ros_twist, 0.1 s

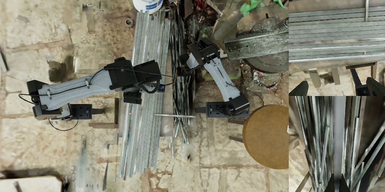R 278 -249 119, 2 11 -99, 1 -99 -11, 8. L 95 47 684, -1 -8 -100, -99 15 0, 90. Camera -2 2 1363, 9 2 -100, -2 -100 -2

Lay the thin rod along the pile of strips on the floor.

right_twist: {linear: {x: 0.000, y: 0.000, z: 0.000}, angular: {x: -0.01, y: 0.03, z: 0.01}}
right_gripper: {position: 0.000}
left_twist: {linear: {x: 0.000, y: 0.000, z: 0.000}, angular: {x: 0.00, y: 0.00, z: 0.00}}
left_gripper: {position: 0.091}
